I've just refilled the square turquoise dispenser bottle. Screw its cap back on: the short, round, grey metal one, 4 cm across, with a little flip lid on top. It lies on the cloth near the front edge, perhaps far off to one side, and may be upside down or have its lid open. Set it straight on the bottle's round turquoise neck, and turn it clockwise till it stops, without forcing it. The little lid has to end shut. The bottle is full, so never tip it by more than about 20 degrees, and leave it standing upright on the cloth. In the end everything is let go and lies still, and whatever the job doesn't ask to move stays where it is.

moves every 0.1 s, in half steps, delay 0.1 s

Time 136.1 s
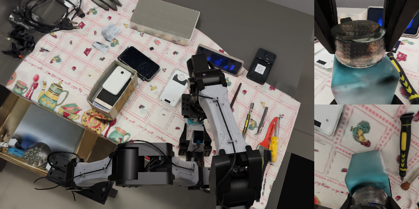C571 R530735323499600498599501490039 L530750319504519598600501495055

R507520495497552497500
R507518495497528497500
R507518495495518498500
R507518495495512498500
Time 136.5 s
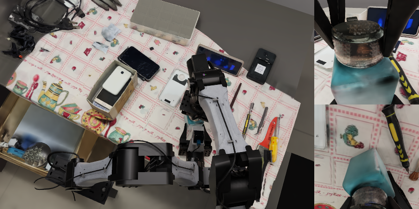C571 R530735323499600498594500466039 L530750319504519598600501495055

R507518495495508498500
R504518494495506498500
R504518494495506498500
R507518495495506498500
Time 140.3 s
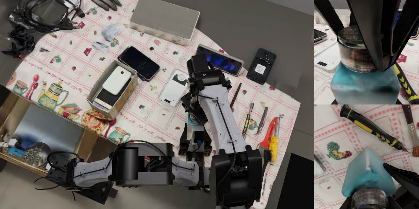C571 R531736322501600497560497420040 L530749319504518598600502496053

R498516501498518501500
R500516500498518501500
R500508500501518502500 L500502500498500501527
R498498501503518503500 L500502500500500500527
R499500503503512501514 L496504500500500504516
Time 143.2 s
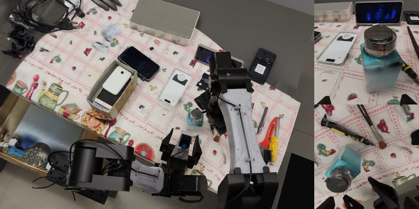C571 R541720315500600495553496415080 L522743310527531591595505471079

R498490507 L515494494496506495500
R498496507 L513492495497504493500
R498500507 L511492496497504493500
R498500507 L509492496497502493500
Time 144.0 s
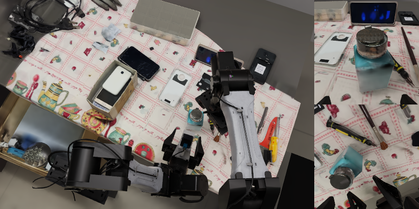C571 R541718315500600498554499416080 L524742309530532590595502468079

hold
hold
hold
hold
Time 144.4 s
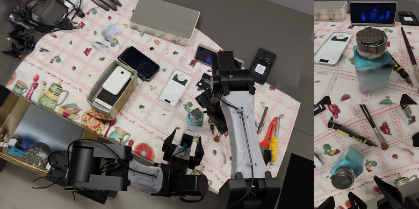C571 R541718315500600499554499416080 L524742309530532590595502468079

hold
hold
hold
hold
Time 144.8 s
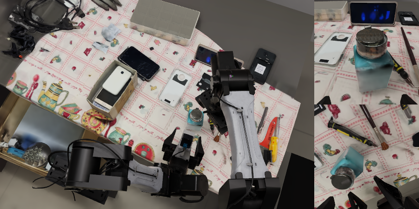C571 R541718315500600499554499416080 L524742309530532590595502468079

hold
hold
hold
hold
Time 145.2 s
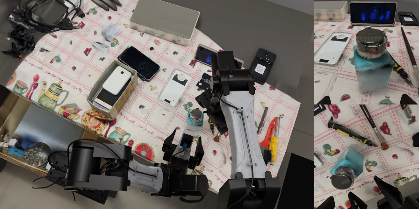C571 R541718315500600499554499416080 L524742309530532590595501468079

done
